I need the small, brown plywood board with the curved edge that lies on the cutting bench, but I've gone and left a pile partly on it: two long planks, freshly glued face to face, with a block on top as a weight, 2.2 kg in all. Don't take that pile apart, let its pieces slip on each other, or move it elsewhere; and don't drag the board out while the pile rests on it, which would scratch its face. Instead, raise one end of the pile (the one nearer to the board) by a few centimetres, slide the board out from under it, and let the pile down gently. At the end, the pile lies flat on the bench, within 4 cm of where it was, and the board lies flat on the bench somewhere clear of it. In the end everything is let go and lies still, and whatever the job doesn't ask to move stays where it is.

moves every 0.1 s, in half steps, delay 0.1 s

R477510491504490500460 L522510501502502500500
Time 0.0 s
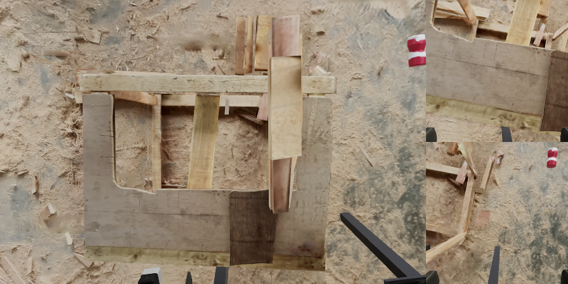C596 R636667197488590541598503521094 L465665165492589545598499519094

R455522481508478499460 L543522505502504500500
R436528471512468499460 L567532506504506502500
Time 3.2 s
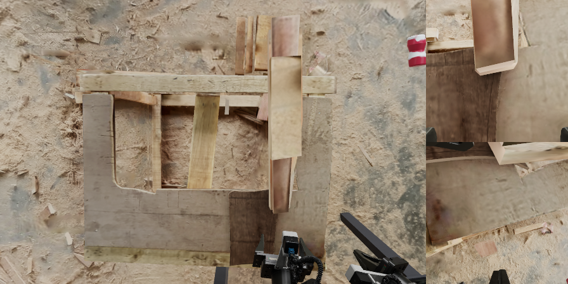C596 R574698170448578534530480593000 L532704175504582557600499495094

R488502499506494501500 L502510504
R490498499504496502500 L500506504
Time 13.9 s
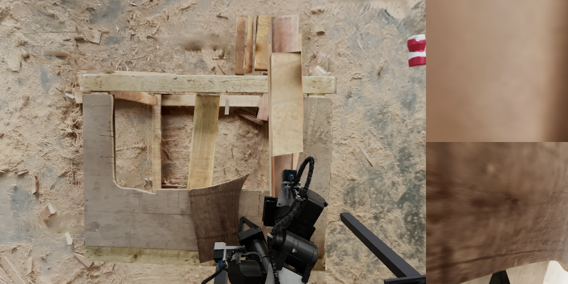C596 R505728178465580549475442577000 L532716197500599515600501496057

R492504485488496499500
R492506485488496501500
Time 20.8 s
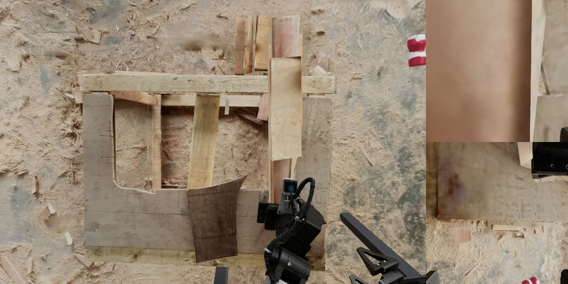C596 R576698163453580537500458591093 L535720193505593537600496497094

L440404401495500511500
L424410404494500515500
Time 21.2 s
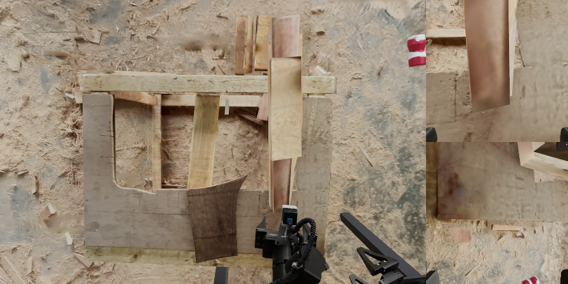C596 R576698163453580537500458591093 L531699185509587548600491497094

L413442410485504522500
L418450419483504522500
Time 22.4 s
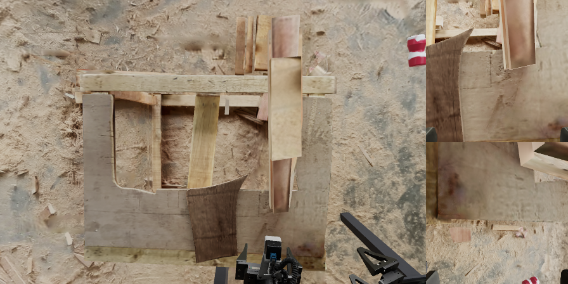C596 R576698163453580537500458591093 L520687174503589546600498496094

L494508485492500503500
L497504492
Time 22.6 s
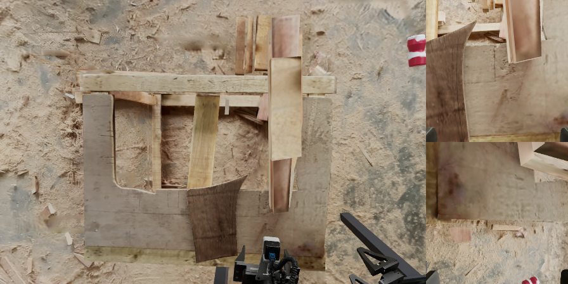C596 R576698163453580537500458591093 L519688173502590544600500495094

L500502496
hold
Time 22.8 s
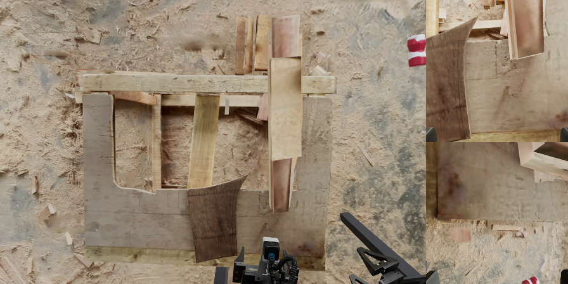C596 R576698163453580537500458591093 L519688172502590543600500495094

hold
hold
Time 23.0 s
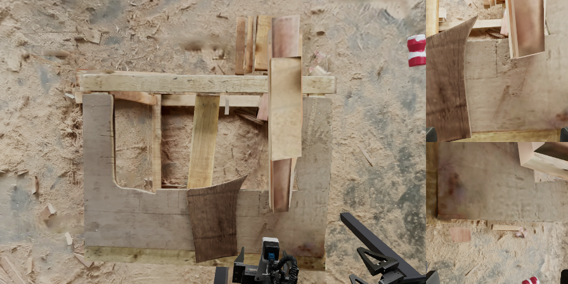C596 R576698163453580537500458591093 L518688172501590543600501495094

hold
hold
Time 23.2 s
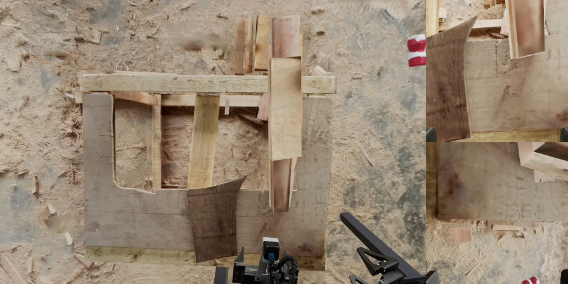C596 R576698163453580537500458591093 L518688172501590543600501495094

hold
hold
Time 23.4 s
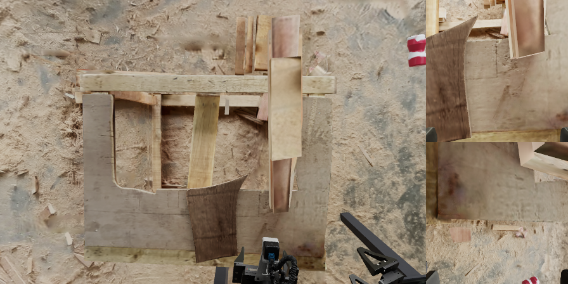C596 R576698163453580537500458591093 L518688172501590543600501495094

hold
hold
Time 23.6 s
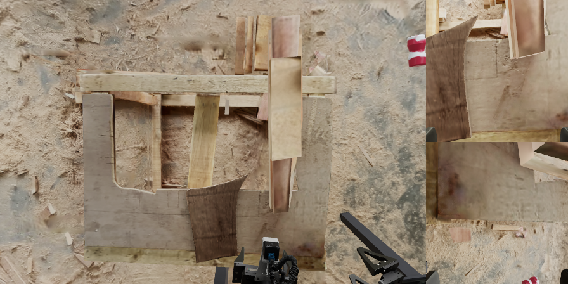C596 R576698163453580537500458591093 L518688172501590543600501495094

hold
hold
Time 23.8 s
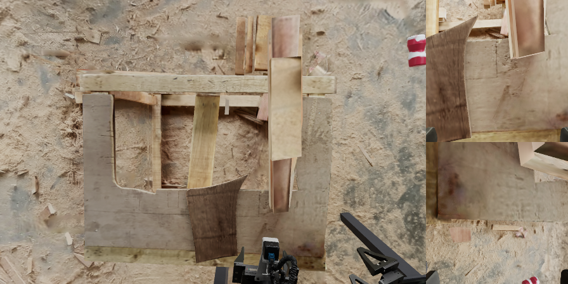C596 R576698163453580537500458591093 L518688172501590543600501496094

hold
hold
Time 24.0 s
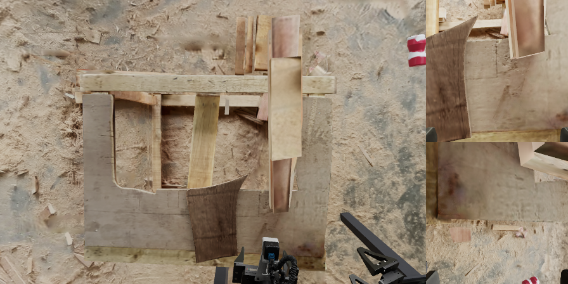C596 R576698163453580537500458591093 L518688172501590543600500496094

done
